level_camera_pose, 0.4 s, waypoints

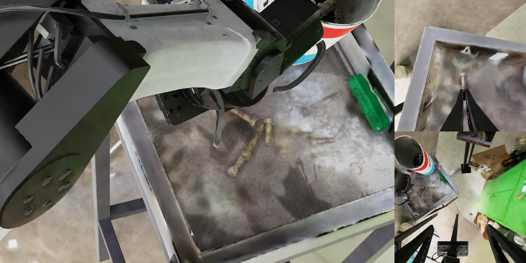R 351 390 195, 13 88 46, 97 -1 -25, 95. L 51 677 434, -27 84 48, 86 -1 51, 7. Camera 692, 10 87 48, 99 -12 0
R588597299513588546597499475095 L513669358473584548586499551007

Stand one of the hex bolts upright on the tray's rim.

L513656358481588544583490555000
